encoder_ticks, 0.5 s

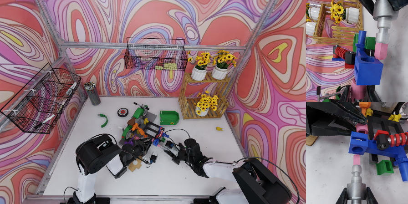R joints 30 81 18 29 -21 -27, 262 -86 55, 50 70 -52, 86 -46 21, 24. L joints -43 115 23 85 3 83, 310 15 74, 70 -70 -13, -18 0 -98, 21. Camera -90 15 818, 70 -1 -72, 0 -100 2
2389,2971,2257,2377,1814,1736,24,1562,3357,2314,3011,2077,2993,21

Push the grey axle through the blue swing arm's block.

2417,2994,2292,2394,1833,1751,0,1565,3362,2304,3018,2098,2988,16
